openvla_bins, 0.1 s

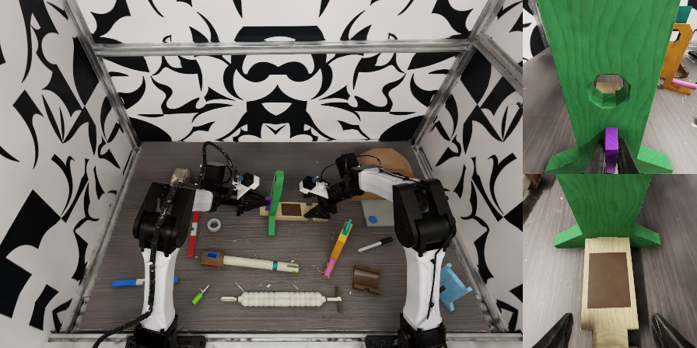R 151 104 984, -76 40 52, 2 -78 63, 71. L 13 86 955, 98 13 15, -1 78 -63, 9. Camera 882, 0 -63 -78

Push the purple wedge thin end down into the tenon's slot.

128 128 128 128 128 128 201 127 128 129 129 128 127 0
